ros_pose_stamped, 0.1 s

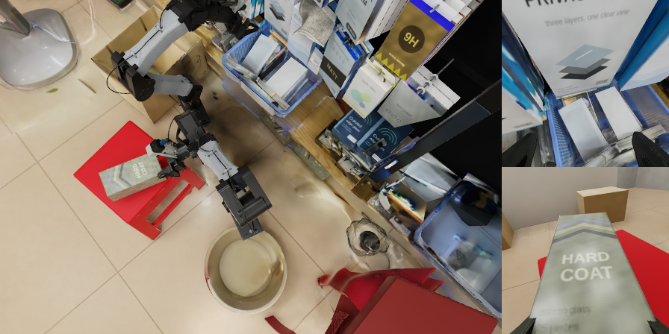R -200 -16 337, -97 0 -23, 2 100 -8, 74. L 275 276 455, 82 -1 -57, 0 -100 2, 92. Camera -43 -405 1304, 12 25 -96, 90 -43 0
right_pose: {position: {x: -0.2000, y: -0.0159, z: 0.3372}, orientation: {x: -0.032, y: -0.782, z: 0.023, w: 0.622}}
right_gripper: {position: 0.0739}
left_pose: {position: {x: 0.2751, y: 0.2758, z: 0.4546}, orientation: {x: 0.887, y: 0.007, z: 0.462, w: 0.010}}
left_gripper: {position: 0.0922}

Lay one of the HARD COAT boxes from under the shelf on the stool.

right_pose: {position: {x: -0.2061, y: -0.0185, z: 0.3430}, orientation: {x: 0.002, y: -0.775, z: 0.022, w: 0.632}}
right_gripper: {position: 0.0344}
left_pose: {position: {x: 0.2752, y: 0.2758, z: 0.4549}, orientation: {x: 0.887, y: 0.006, z: 0.462, w: 0.010}}
